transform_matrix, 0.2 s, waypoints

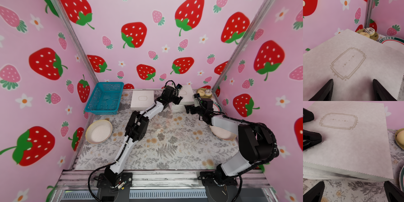R 466 -234 110, 82 17 -55, 20 -98 0, 95. L 541 -139 146, 59 -71 -39, -77 -64 -1, 64. Camera -51 89 798, 64 -1 -77, -1 -100 0
right matrix: 0.537 0.203 0.819 0.466 0.110 -0.979 0.170 -0.234 0.837 -0.001 -0.548 0.110; gripper: 0.095
left matrix: 0.243 -0.768 0.593 0.541 -0.299 -0.640 -0.707 -0.139 0.923 -0.006 -0.385 0.146; gripper: 0.064

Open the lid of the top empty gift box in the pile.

right matrix: 0.537 0.199 0.819 0.464 0.110 -0.980 0.166 -0.234 0.836 0.001 -0.549 0.109
left matrix: 0.268 -0.764 0.587 0.539 -0.322 -0.646 -0.693 -0.136 0.908 -0.003 -0.419 0.135
